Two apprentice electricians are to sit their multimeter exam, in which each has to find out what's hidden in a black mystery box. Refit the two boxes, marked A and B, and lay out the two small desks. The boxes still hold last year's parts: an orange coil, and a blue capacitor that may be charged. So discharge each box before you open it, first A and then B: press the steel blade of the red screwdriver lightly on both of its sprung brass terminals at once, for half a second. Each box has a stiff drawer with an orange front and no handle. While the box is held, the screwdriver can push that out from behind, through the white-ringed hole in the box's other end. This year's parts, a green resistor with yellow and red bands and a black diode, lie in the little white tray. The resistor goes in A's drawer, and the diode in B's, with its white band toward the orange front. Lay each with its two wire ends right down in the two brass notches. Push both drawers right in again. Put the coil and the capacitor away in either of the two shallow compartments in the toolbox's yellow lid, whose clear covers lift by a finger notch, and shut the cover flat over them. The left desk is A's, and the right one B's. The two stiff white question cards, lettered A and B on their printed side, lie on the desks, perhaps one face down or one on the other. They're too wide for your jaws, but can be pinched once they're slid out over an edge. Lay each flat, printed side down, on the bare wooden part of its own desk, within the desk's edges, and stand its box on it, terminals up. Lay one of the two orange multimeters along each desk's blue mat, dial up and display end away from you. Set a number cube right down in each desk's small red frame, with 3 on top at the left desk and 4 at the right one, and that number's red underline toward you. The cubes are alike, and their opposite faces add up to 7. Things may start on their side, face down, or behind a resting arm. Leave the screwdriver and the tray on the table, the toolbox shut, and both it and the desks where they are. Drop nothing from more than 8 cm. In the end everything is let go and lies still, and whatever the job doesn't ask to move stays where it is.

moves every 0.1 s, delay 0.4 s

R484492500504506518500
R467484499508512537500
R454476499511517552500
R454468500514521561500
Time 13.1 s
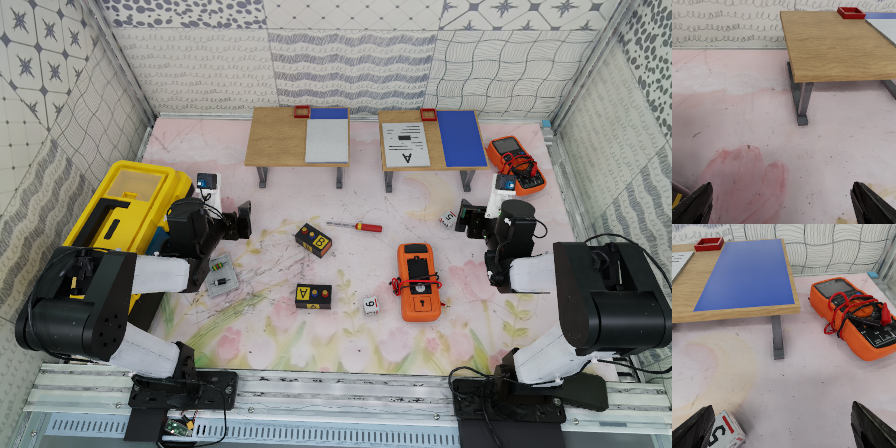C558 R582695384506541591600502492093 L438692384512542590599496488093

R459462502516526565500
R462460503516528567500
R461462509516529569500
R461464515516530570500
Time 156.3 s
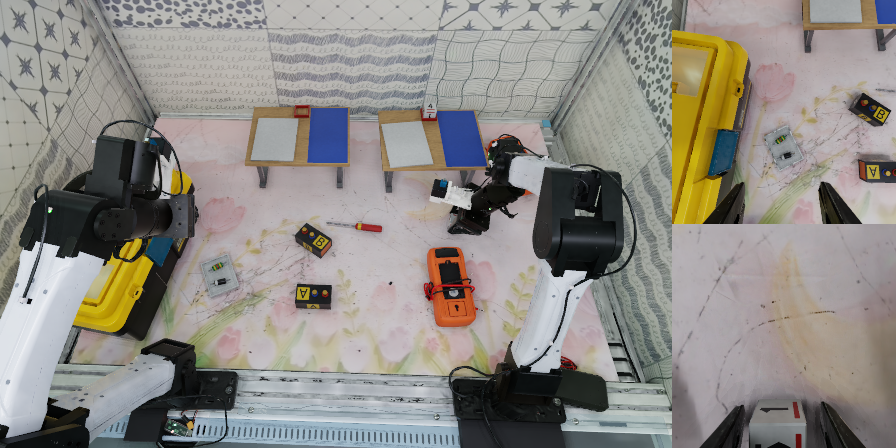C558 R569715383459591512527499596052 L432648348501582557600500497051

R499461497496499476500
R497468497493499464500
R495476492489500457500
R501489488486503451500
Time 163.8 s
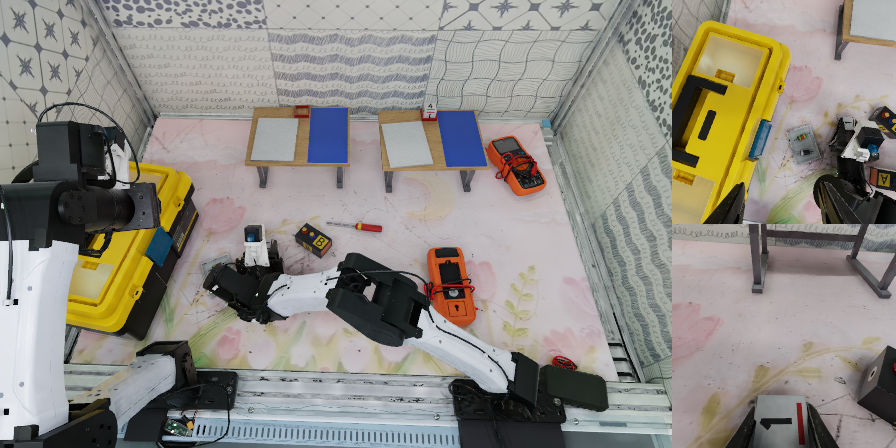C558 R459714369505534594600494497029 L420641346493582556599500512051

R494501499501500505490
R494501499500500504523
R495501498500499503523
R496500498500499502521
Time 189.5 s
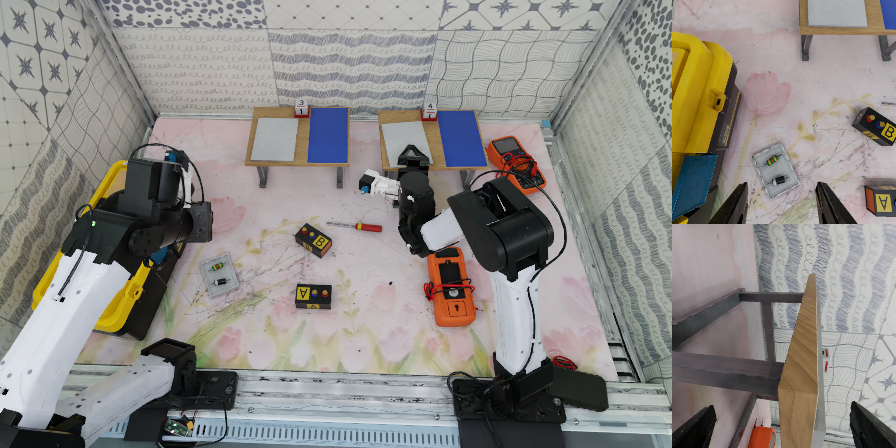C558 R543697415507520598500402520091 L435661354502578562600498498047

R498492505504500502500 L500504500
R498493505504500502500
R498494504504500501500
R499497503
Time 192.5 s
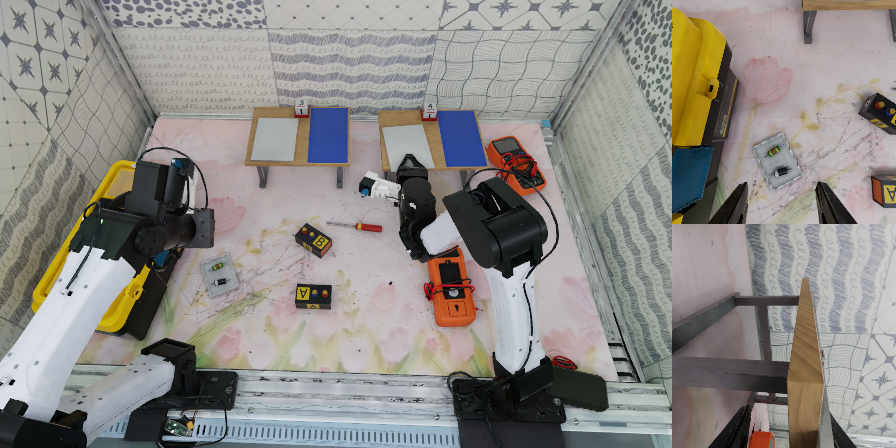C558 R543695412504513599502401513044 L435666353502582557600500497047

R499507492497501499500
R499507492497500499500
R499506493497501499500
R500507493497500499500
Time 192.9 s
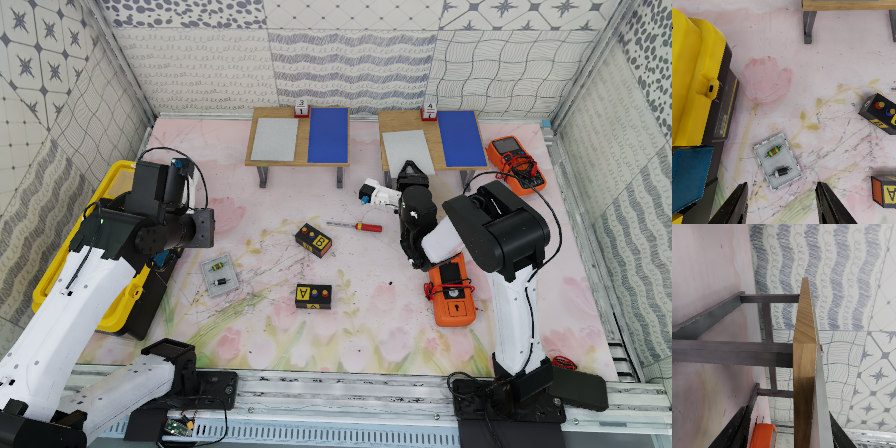C558 R542695409504513599502401513044 L435666353502582557600500497047

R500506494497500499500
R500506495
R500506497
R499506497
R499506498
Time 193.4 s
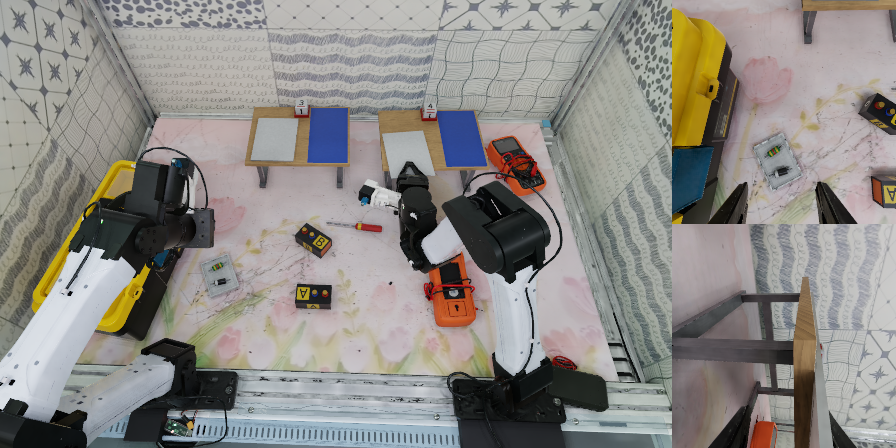C558 R542695407504514599502401514044 L435666353502582557600500497047

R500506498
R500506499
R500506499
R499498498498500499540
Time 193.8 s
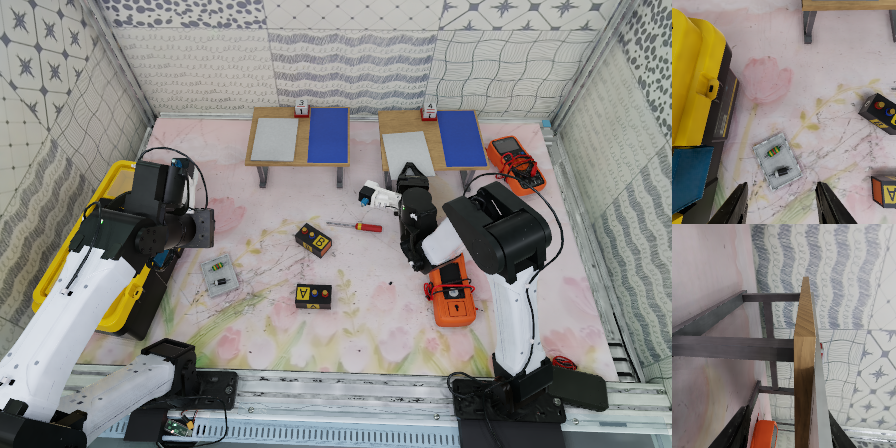C558 R542695407505514599502401514044 L435666353502582557600500497047

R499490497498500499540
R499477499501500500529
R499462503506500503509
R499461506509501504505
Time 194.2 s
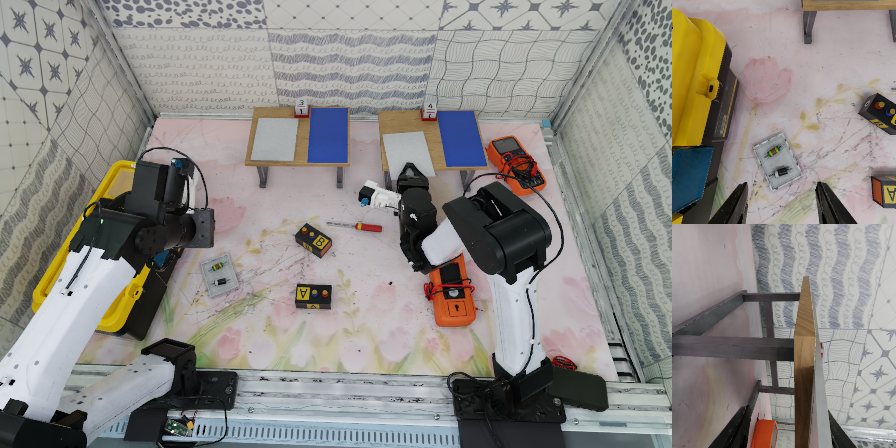C558 R542698406505519598500402519073 L435666353502582557600500497047

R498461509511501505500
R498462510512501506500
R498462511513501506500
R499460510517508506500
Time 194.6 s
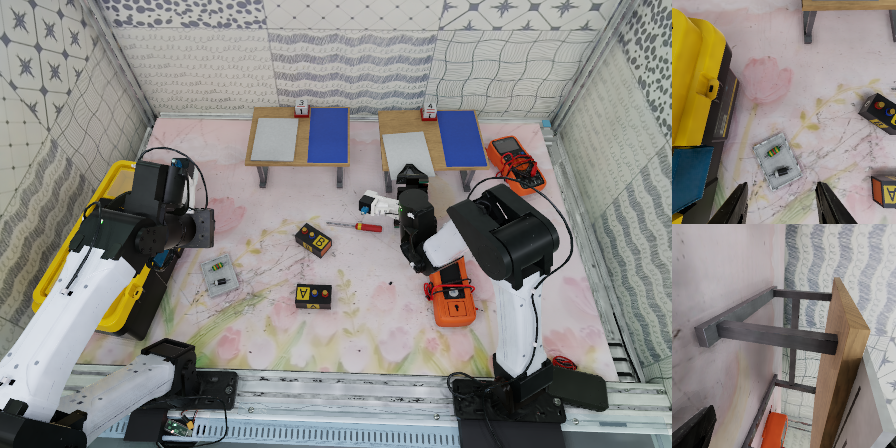C558 R543699403505526596496404527092 L435666353502582557600500497047

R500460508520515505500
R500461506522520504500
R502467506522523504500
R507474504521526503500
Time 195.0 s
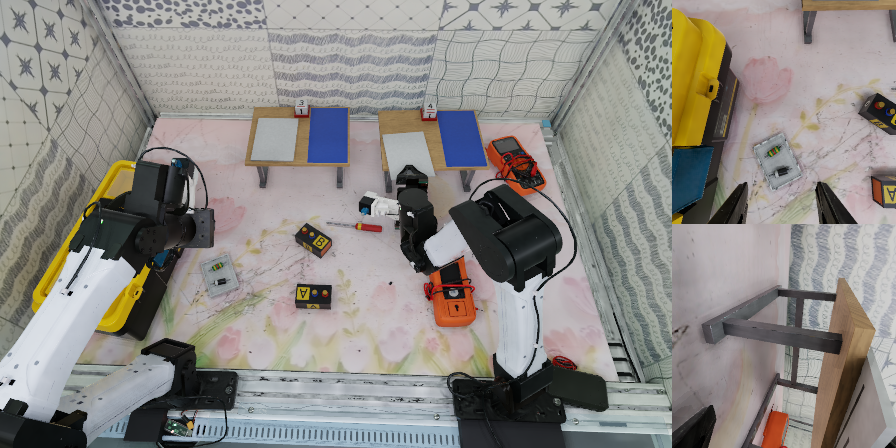C558 R543699402508526596495404527092 L435666353502582557600500497047

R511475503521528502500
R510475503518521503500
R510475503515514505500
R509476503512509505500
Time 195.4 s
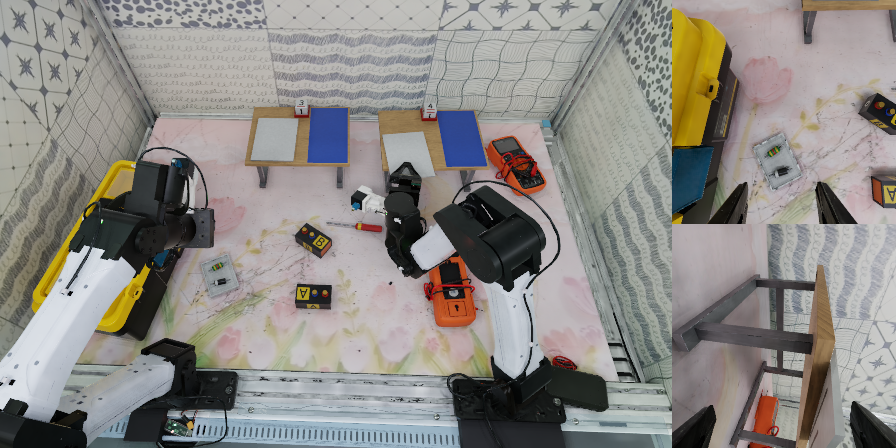C558 R541696402523516596496401517092 L435666353502582557600500497047

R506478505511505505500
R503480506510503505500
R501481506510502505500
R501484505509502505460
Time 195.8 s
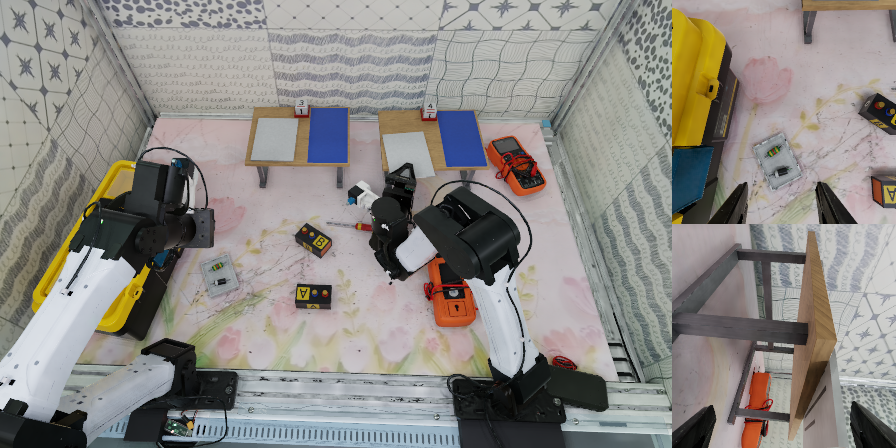C558 R542695401537508592496401510092 L435666353502582557600500497047

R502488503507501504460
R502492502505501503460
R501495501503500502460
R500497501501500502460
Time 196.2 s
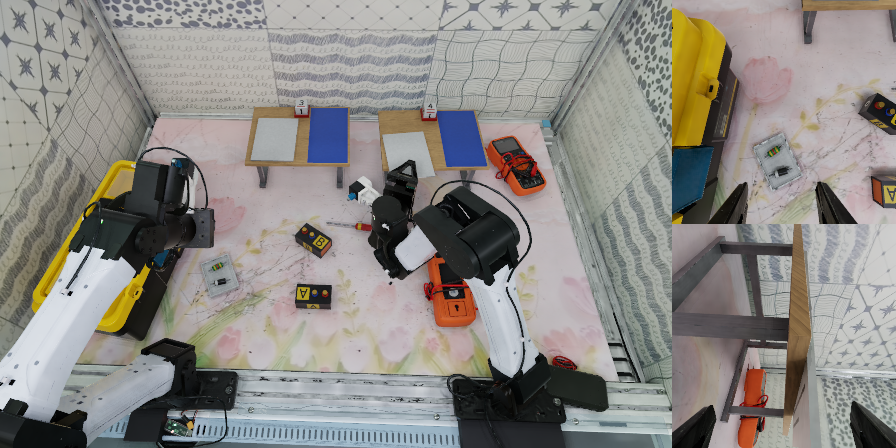C558 R542692402539504592497400505074 L435666353502582557600500497047

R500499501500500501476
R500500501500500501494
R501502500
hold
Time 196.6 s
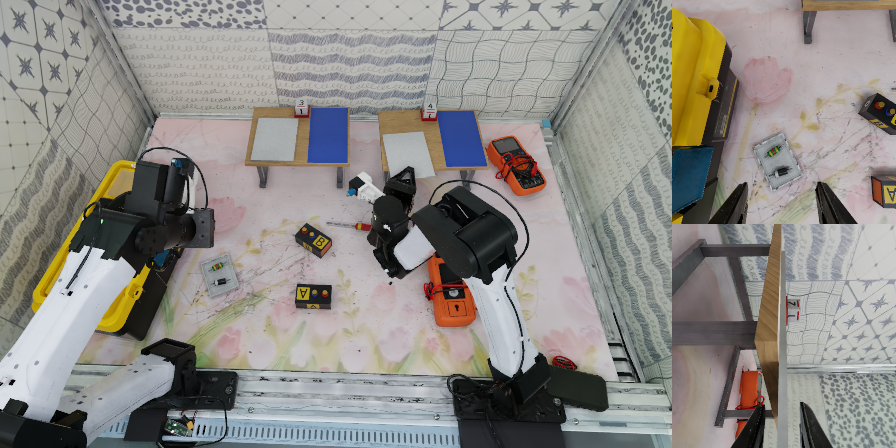C558 R542690403540501592499400501006 L435666353502582557600500497047

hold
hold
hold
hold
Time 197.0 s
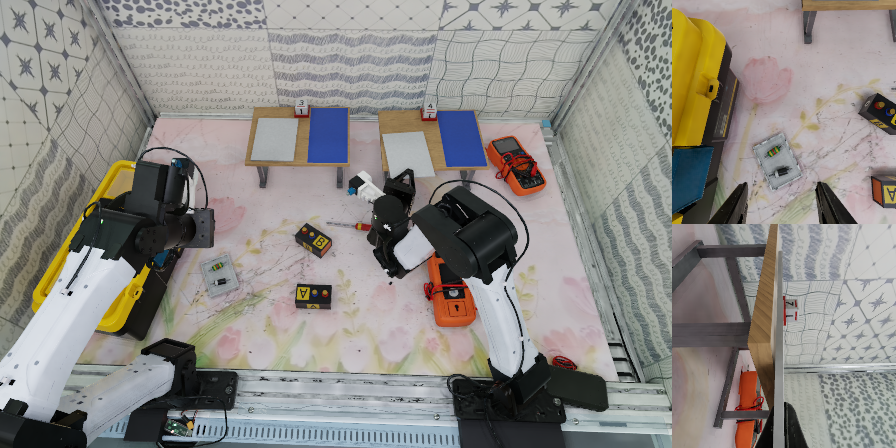C558 R542690403540500592500400500003 L435666353502582557600500497047

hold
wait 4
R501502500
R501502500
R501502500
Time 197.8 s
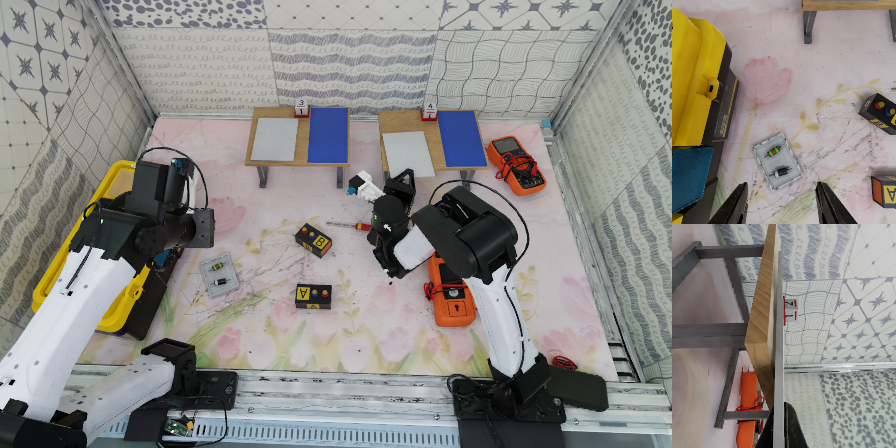C558 R542689403540500592501400500003 L435666353502582557600500497047

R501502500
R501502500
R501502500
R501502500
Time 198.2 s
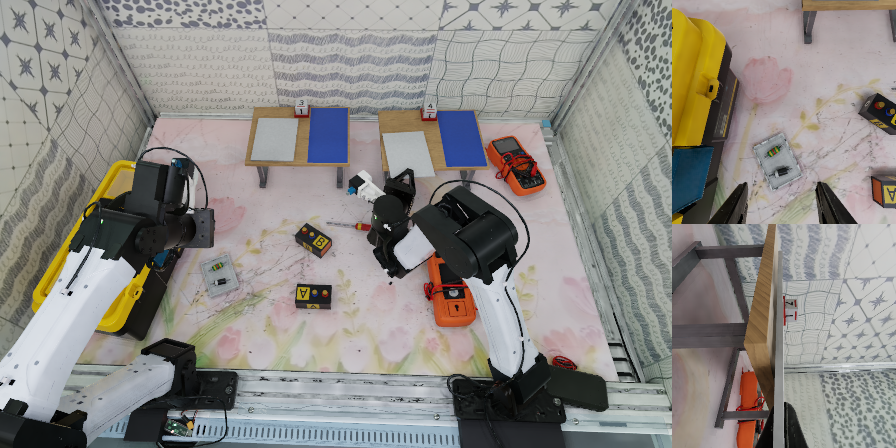C558 R542689403540501592501400500003 L435666353502582557600500497047

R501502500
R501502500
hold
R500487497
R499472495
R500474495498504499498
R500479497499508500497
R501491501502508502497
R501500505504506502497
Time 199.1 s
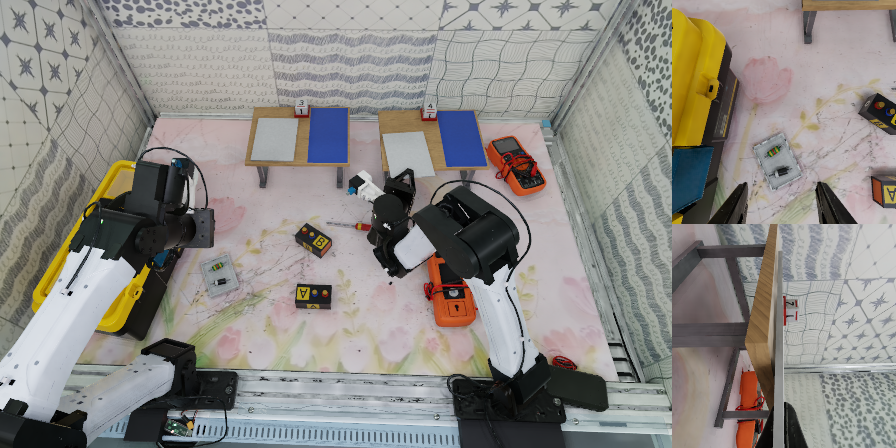C558 R543689402540503592500400503003 L435666353502582557600500497047

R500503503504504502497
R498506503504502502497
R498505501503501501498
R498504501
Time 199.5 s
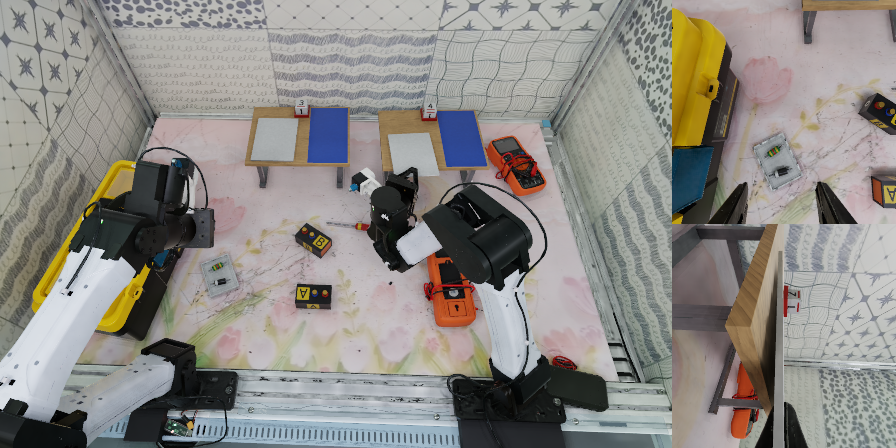C558 R545688402545506589498400507003 L435666353502582557600500497047

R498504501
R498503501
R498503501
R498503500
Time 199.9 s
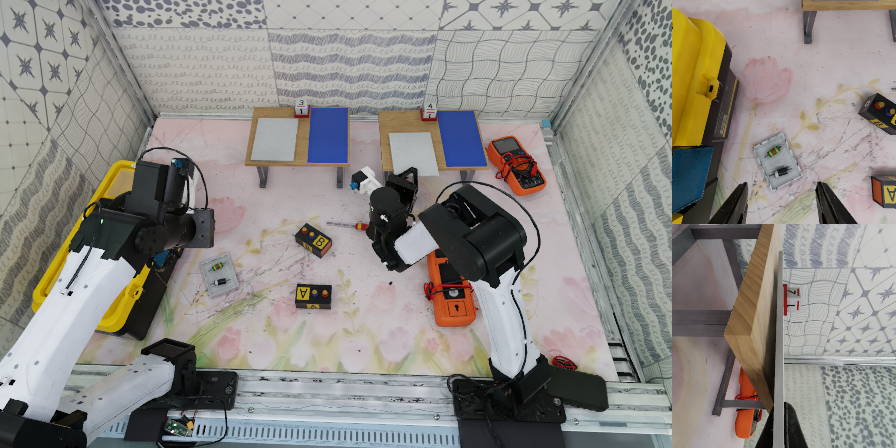C558 R545688403546504589501400504003 L435666353502582557600500497047

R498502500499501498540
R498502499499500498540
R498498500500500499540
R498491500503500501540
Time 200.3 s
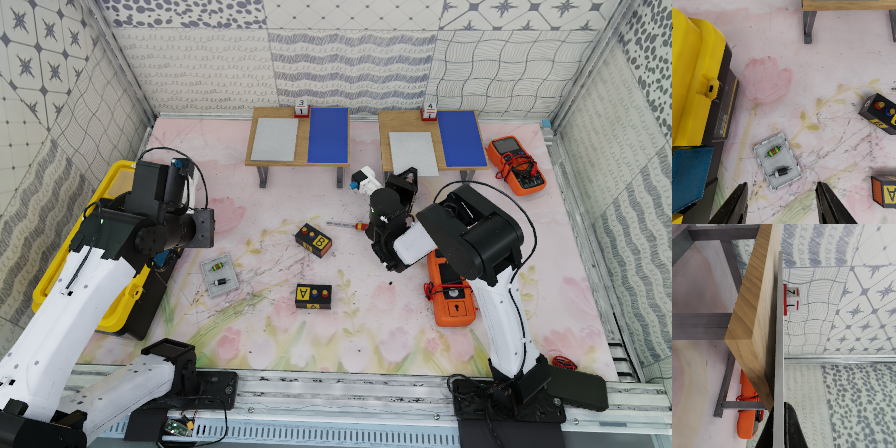C558 R544689403546503589502400503003 L435666353502582557600500497047

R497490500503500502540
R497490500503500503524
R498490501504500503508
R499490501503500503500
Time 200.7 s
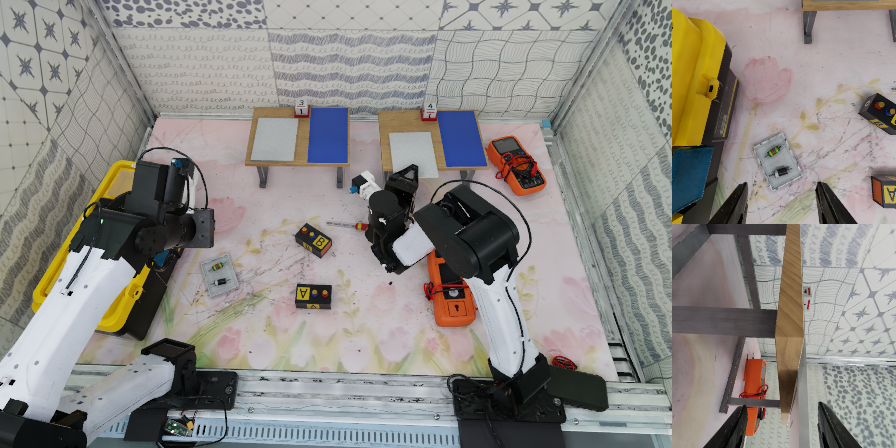C558 R545692403547505588498400507076 L435666353502582557600500497047

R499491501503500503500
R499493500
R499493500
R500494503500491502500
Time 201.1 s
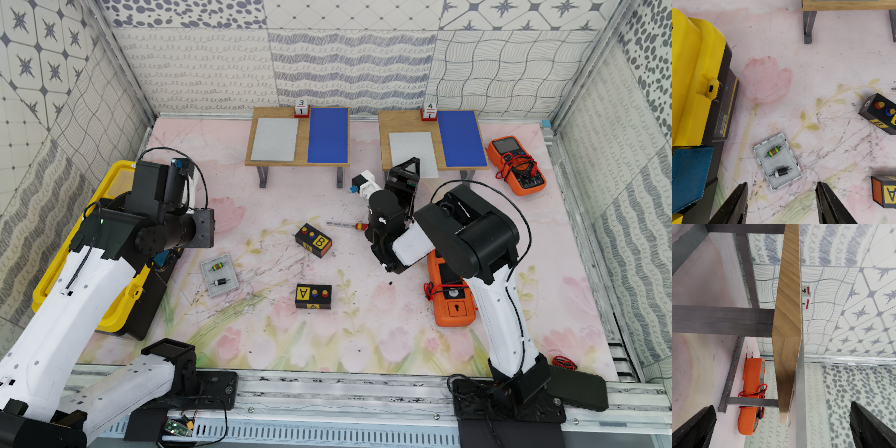C558 R545691403547504588498400506091 L435666353502582557600500497047

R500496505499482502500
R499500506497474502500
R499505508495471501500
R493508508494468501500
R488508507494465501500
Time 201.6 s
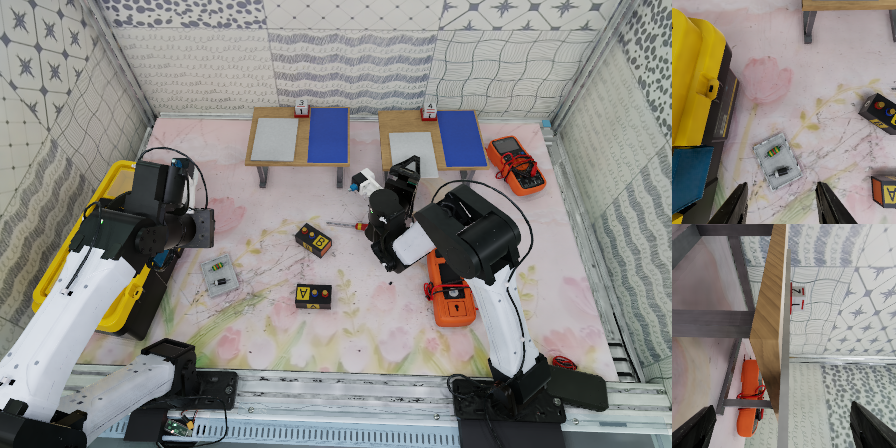C558 R545689403543504590500400505091 L435666353502582557600500497047

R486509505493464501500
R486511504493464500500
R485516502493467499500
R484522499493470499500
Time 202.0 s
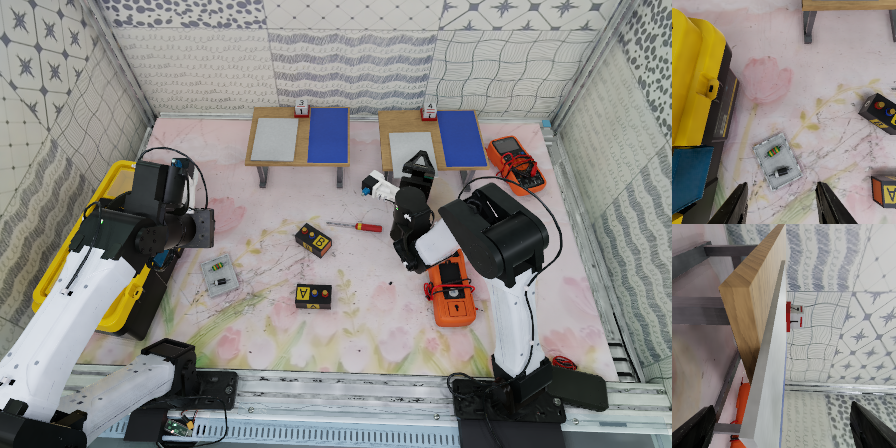C558 R548688406520508598500400508091 L435666353502582557600500497047

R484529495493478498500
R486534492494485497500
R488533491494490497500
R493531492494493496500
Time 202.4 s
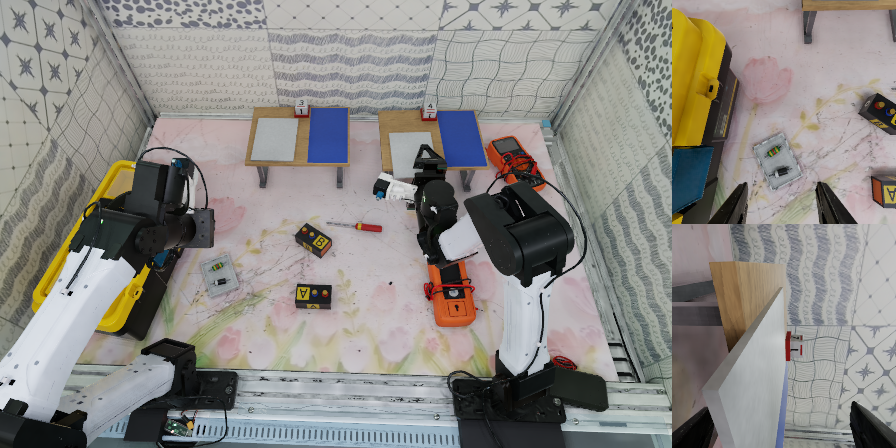C558 R548688410492510599501401510092 L435666353502582557600500497047

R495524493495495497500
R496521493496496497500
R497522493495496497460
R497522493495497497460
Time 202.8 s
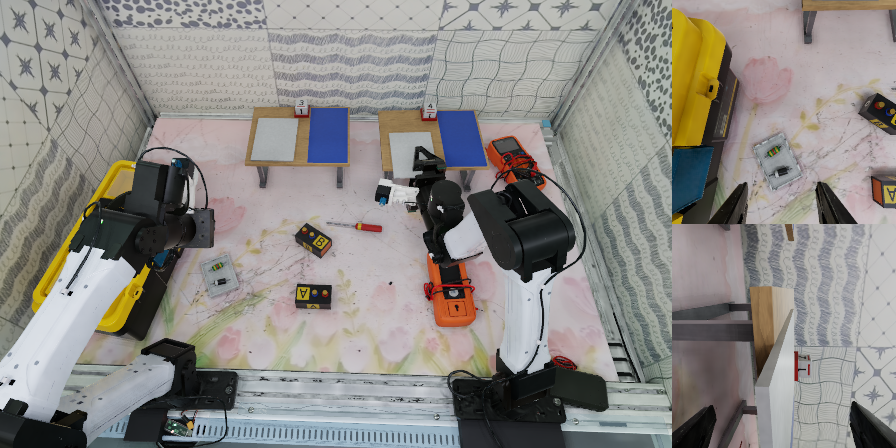C558 R546691410484512598500401512092 L435666353502582557600500497047

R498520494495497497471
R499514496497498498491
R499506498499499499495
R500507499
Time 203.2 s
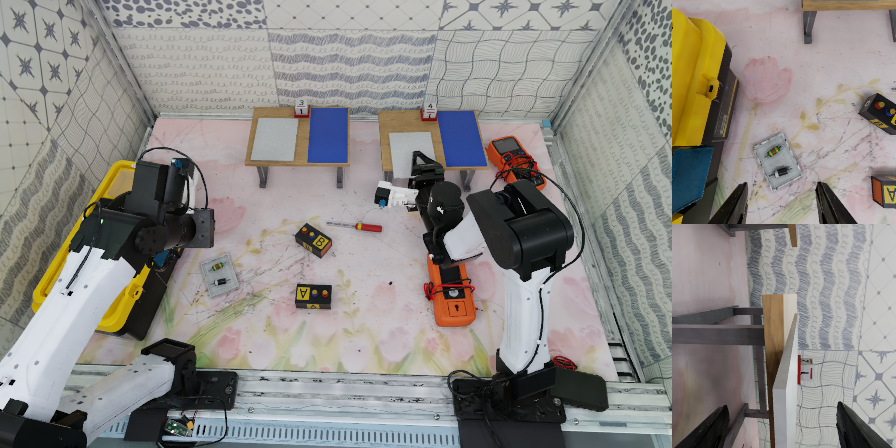C558 R545694409482514597498401514051 L435666353502582557600500497047

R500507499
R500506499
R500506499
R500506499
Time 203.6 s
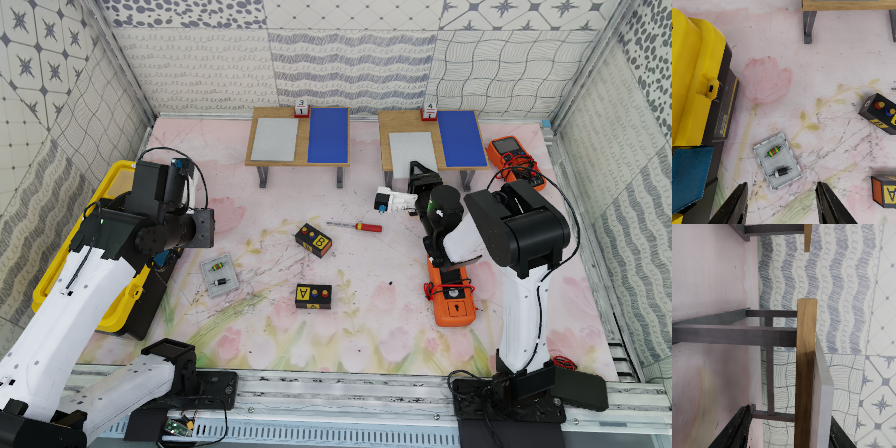C558 R545695408481513597498401513044 L435666353502582557600500497047

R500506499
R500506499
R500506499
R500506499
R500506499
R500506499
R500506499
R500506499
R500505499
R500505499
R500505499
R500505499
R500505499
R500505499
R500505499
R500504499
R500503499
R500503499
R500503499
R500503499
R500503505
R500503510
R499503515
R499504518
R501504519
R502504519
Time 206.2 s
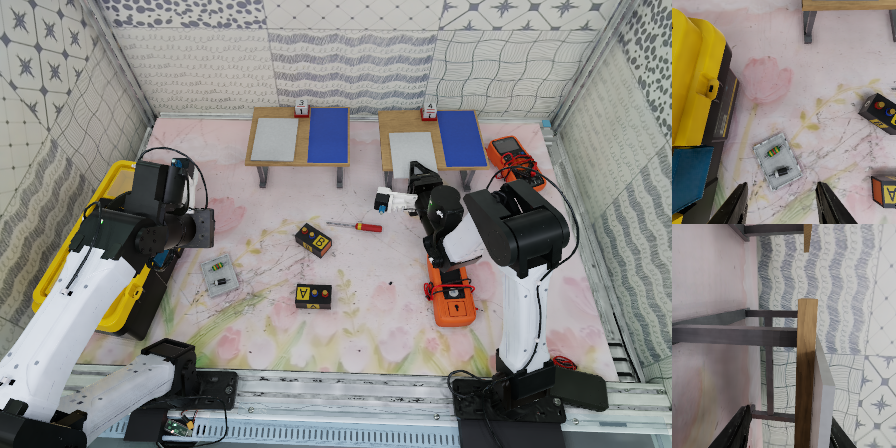C558 R545695409481513597498401513044 L435666353502582557600500497047

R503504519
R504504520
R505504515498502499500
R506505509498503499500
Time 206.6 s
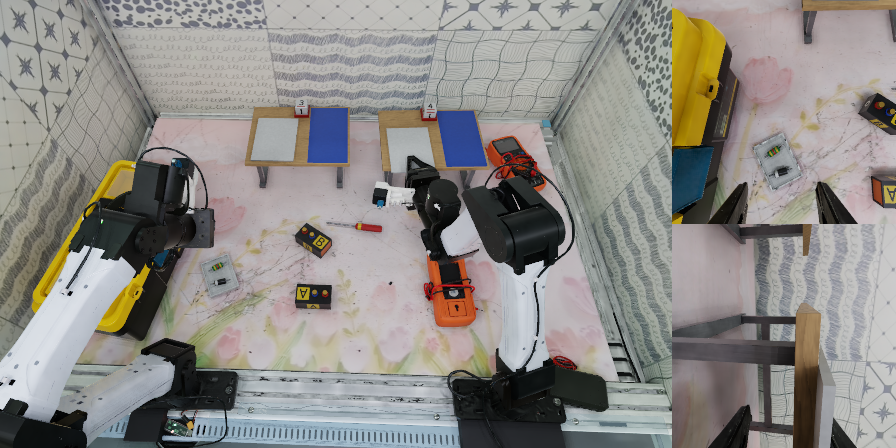C558 R544695414479513597497401512044 L435666353502582557600500497047

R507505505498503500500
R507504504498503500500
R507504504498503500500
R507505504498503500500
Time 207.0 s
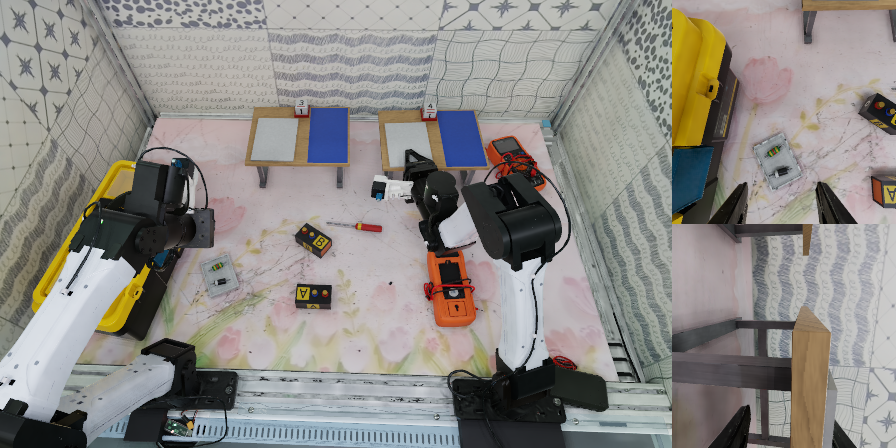C558 R543695418478513597497401513044 L435666353502582557600500497047

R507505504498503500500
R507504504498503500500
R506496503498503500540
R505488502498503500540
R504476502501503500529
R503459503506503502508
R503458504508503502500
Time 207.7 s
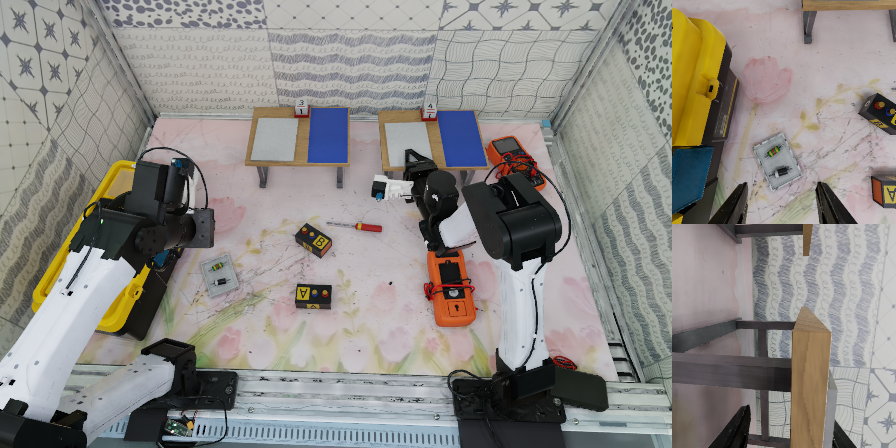C558 R543697417478516596496401516062 L435666353502582557600500497047

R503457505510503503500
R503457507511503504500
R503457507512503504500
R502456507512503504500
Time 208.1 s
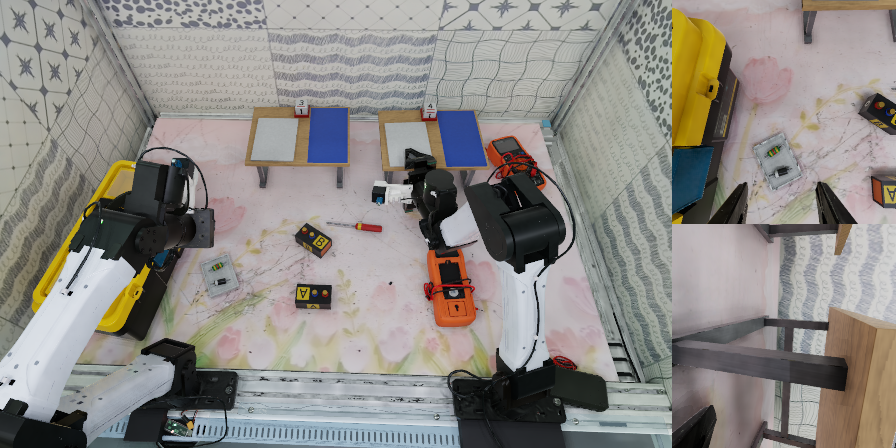C558 R544700416479526594494403525091 L435666353502582557600500497047

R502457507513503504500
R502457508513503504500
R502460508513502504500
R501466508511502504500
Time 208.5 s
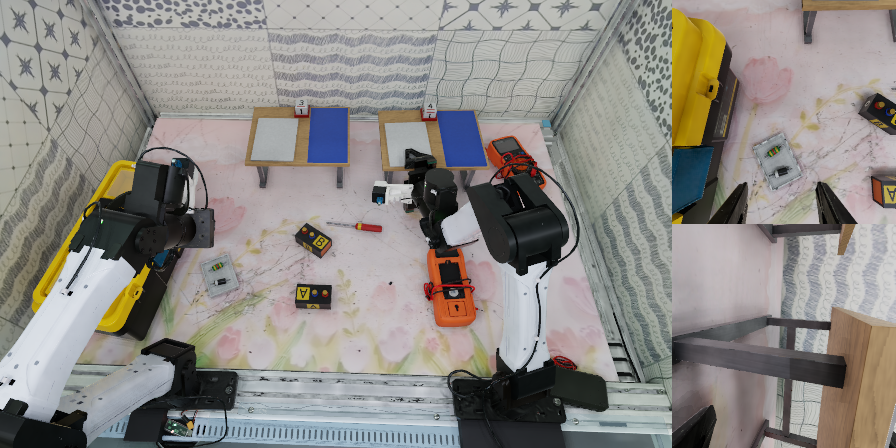C558 R544700415479527594493404526091 L435666353502582557600500497047

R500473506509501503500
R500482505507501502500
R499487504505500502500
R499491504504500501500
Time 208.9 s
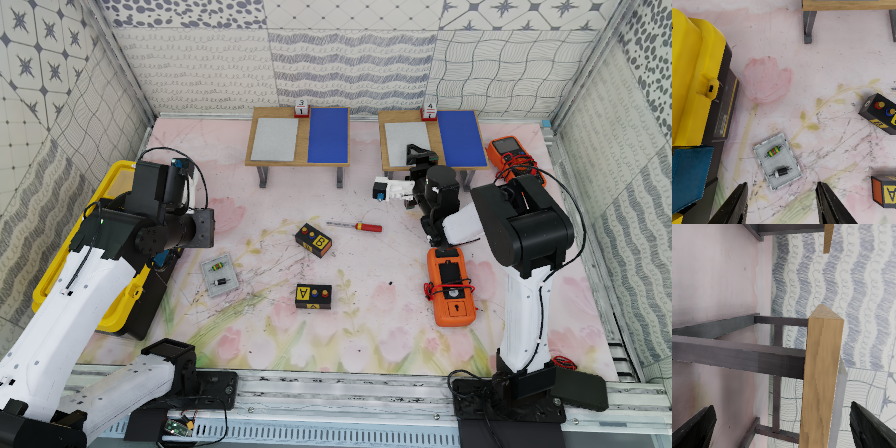C558 R544694416479521596495402521091 L435666353502582557600500497047

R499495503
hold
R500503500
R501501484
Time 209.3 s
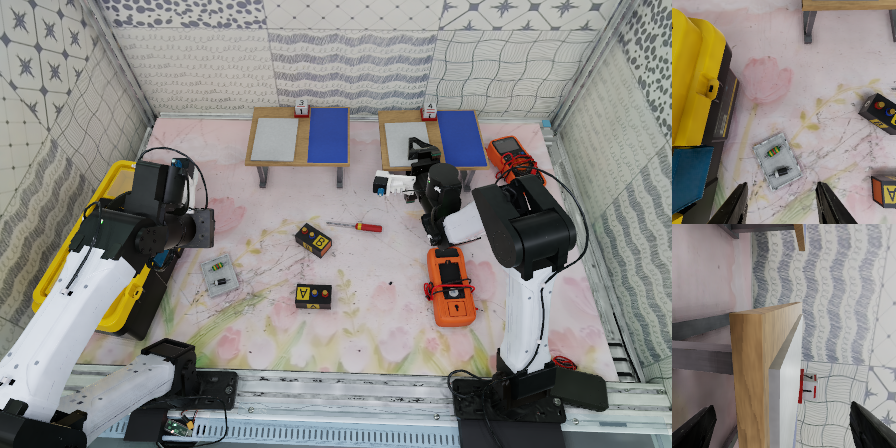C558 R544690417480516597497401516091 L435666353502582557600500497047

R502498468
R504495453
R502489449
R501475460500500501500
